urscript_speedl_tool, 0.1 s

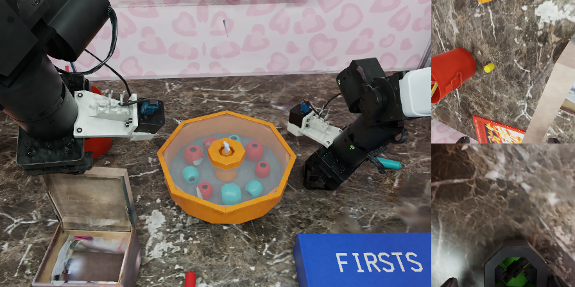R 195 524 456, -29 93 23, 70 5 71, 66. L -175 328 331, -6 91 42, 12 42 -90, 55. Camera 543, 0 70 71, 100 0 0

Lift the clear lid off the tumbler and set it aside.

speedl(in_tool([-0.013, -0.046, -0.185, 0.06, 0.08, -0.08]), a=5) # right
rq_move(50) # right
speedl(in_tool([0.000, 0.000, 0.000, 0.00, 0.00, 0.00]), a=5) # left
rq_move(108) # left
